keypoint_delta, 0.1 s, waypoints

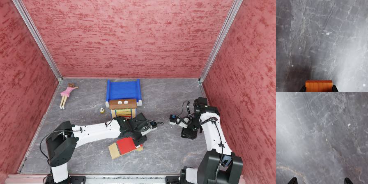R 252 768 355, -20 97 11, 37 -3 93, 55. L 31 816 339, 40 90 15, 41 -3 -91, 30. Camera 893, 0 77 64, 100 0 0

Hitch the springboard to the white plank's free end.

R476510526471491498474496507 L479485500471503558484501496
